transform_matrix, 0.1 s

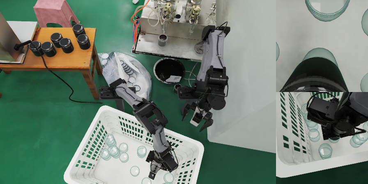R -226 -147 448, -58 40 -71, 58 82 0, 89. L -371 3 120, -23 12 -97, 42 91 1, 78. Camera -492 109 1302, 46 0 -89, 0 -100 0
right matrix: -0.578 0.578 -0.576 -0.226 0.412 0.816 0.405 -0.147 0.704 -0.004 -0.710 0.448; gripper: 0.089
left matrix: -0.877 0.421 -0.230 -0.371 0.405 0.907 0.119 0.003 0.258 0.011 -0.966 0.120; gripper: 0.078

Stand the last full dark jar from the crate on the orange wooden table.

right matrix: -0.579 0.578 -0.576 -0.226 0.412 0.816 0.405 -0.147 0.704 -0.003 -0.711 0.448; gripper: 0.090
left matrix: -0.878 0.421 -0.229 -0.371 0.407 0.907 0.111 0.001 0.254 0.004 -0.967 0.119; gripper: 0.070
